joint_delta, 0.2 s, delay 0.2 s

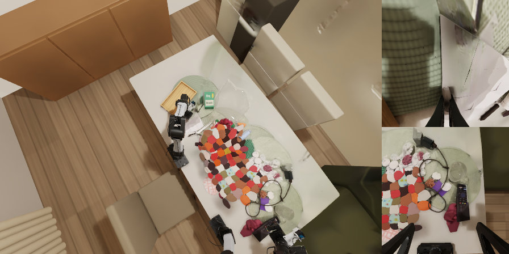R joints -13 76 96 -83 -5 -12, 277 -358 316, 46 -1 -89, 1 -100 1, 95. L joints 53 110 67 -53 12 31, 212 533 19, 10 -21 -97, 37 -90 23, 9. Camera 54 216 1313, 10 18 -98, 86 -51 0

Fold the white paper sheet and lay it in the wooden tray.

L407408406618319398491
